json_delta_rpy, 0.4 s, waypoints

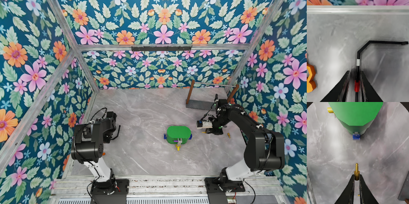R 273 -266 104, 2 26 -97, 100 -3 1, 11. L 277 409 16, 2 51 -86, 100 -4 0, 24. Camera -114 71 888, 63 0 -78, -2 -100 -1

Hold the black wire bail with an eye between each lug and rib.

{"right": {"position": {"x": -0.7, "y": 0.5, "z": 0.4}, "rotation": {"roll": 0.0, "pitch": 0.3, "yaw": -0.1}, "grip": 0.00}, "left": {"position": {"x": 4.8, "y": -2.4, "z": -0.1}, "rotation": {"roll": -0.5, "pitch": -0.6, "yaw": -1.1}, "grip": 0.26}}
